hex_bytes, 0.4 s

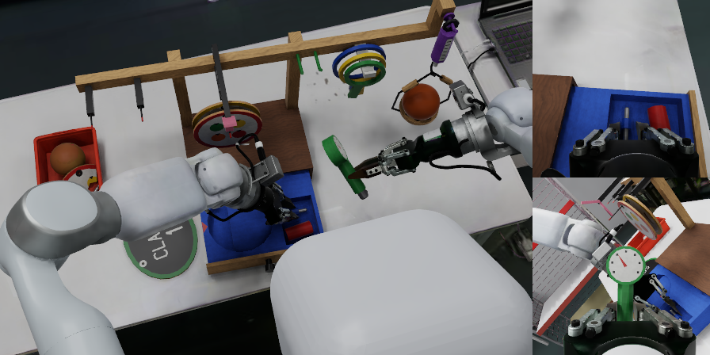R 159 1078 533, -91 37 -19, 14 69 71, 22. L 58 1276 540, 50 86 14, 28 0 -96, 23. Camera 1314, 0 90 44, 100 0 0

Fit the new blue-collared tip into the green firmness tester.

800800800800800800FFF7F77F98047FE7FF80EFFF
